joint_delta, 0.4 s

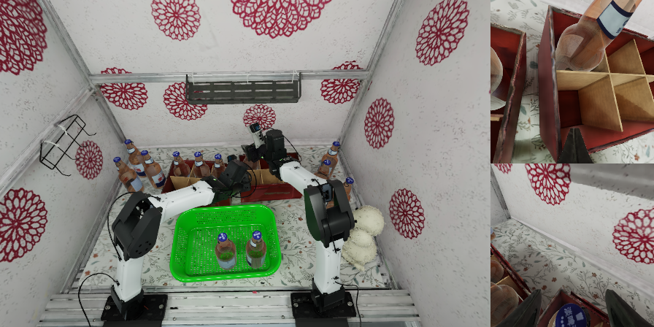R joints 17 114 85 10 -17 -8, 547 -80 235, 78 54 -31, 58 -81 5, 63. L joints -45 118 89 -16 -13 -44, 421 -56 138, 66 -33 -67, -6 -92 38, 0. Camera -128 -63 865, 67 0 -74, -1 -100 -1

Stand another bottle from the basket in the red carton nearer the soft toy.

R491440481425484493501 L500507498475503504500
